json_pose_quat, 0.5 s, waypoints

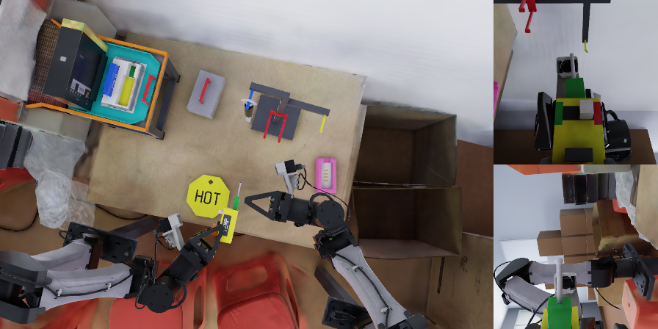R 256 10 218, -8 100 -5, -4 -6 -100, 44. L 174 61 230, 89 -45 0, 0 0 100, 30. Camera 290 26 1010, 6 2 -100, 28 -96 0
{"right": {"position": [0.256, 0.010, 0.218], "rotation": [0.687, -0.725, -0.012, 0.044], "gripper": 0.044}, "left": {"position": [0.174, 0.061, 0.230], "rotation": [0.603, 0.602, 0.371, 0.368], "gripper": 0.030}}

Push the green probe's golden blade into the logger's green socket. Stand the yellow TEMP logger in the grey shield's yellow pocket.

{"right": {"position": [0.254, -0.004, 0.228], "rotation": [0.692, -0.721, -0.014, 0.037]}, "left": {"position": [0.177, 0.063, 0.230], "rotation": [0.602, 0.602, 0.373, 0.370], "gripper": 0.000}}
